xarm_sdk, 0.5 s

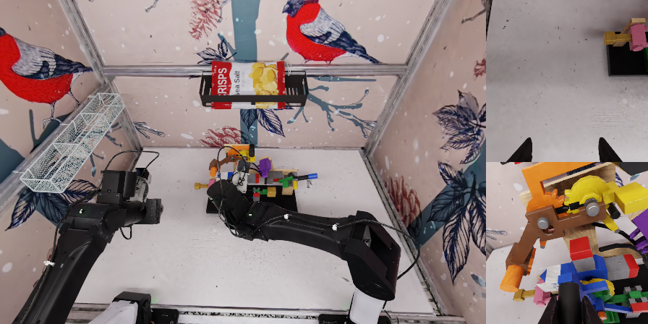R 355 51 224, 94 10 -33, -1 -95 -31, 21. L 250 293 216, 60 0 -80, 0 -100 0, 57. Camera -120 -6 802, 70 4 -72, 3 -100 -2
right.set_servo_cartesian([354.7, 50.8, 223.5, -136.5, -63.3, -40.8])
right.set_gripper_position(191)
left.set_servo_cartesian([249.8, 292.7, 215.7, 179.6, -36.8, 0.4])
left.set_gripper_position(522)

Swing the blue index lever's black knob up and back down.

right.set_servo_cartesian([351.1, 53.5, 223.7, -135.6, -63.0, -41.4])
right.set_gripper_position(182)
left.set_servo_cartesian([249.8, 292.4, 215.8, 179.7, -36.8, 0.2])
left.set_gripper_position(528)
